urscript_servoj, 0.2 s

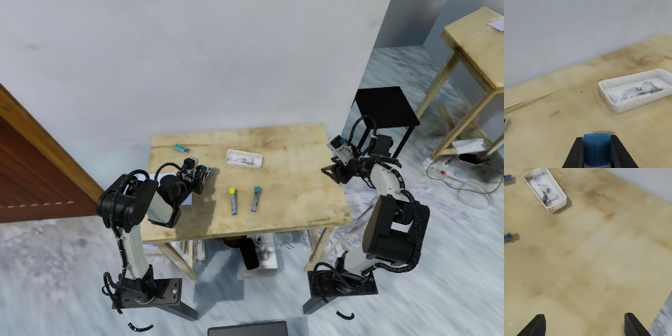R joints -19 86 57 -33 -44 -51, 357 -311 157, 55 55 -63, 70 -72 -2, 58. L joints -16 116 30 74 14 4, 416 146 84, 85 -50 -19, -51 -86 -3, 20. Camera -166 -30 959, 55 -1 -84, -5 -100 -2
servoj([-0.3381, 1.5041, 0.9982, -0.5752, -0.7714, -0.8951]) # right
rq_move(98) # right
servoj([-0.2858, 2.0174, 0.5241, 1.2959, 0.2396, 0.0725]) # left
rq_move(202) # left

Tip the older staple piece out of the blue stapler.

rq_move(97) # right
servoj([-0.2808, 2.0131, 0.5145, 1.2969, 0.2407, 0.0473]) # left
rq_move(255) # left
